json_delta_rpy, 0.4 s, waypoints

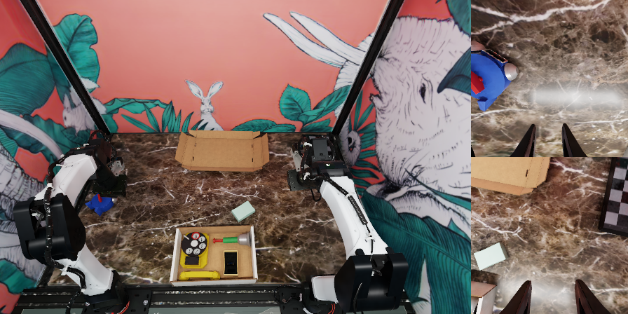R 331 -271 192, 49 8 -87, 17 -98 0, 42. L 327 357 109, 8 0 -100, 6 -100 0, 29. Camera -126 -58 870, 64 -1 -77, -1 -100 0

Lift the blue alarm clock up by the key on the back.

{"right": {"position": {"x": 0.0, "y": 0.1, "z": -0.1}, "rotation": {"roll": 0.0, "pitch": 0.0, "yaw": 0.1}}, "left": {"position": {"x": 25.8, "y": 94.2, "z": -0.9}, "rotation": {"roll": -0.3, "pitch": 3.9, "yaw": 19.9}}}
